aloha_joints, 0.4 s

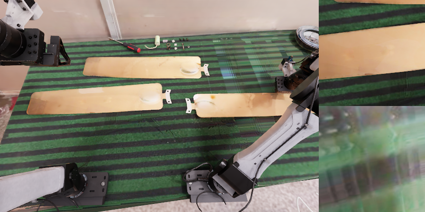R joints -46 133 100 -39 -2 -38, 367 -594 14, 25 -20 -95, -15 -97 17, 0. L joints 5 78 95 -84 5 7, 277 238 300, 41 -5 -91, -6 -100 2, 95. Camera -5 -33 587, 46 -2 -89, -2 -100 1
[0.084, 1.354, 1.653, -1.460, 0.085, 0.119, 1.00, -0.795, 2.324, 1.752, -0.676, -0.029, -0.667, 0.00]

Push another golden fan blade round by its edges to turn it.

[0.103, 1.354, 1.657, -1.460, 0.088, 0.136, 1.00, -0.793, 2.322, 1.743, -0.666, -0.029, -0.667, 0.00]
